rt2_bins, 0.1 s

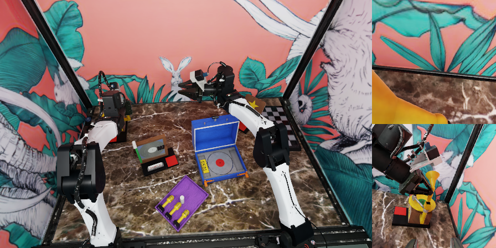R 539 46 289, 12 99 0, 94 -11 31, 24. L 580 322 188, 90 12 -43, 13 -99 0, 14. Camera -86 54 827, 63 -3 -78, -6 -100 -1

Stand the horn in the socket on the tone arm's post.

0 128 128 128 128 128 128 192 128 128 128 128 128 128 255
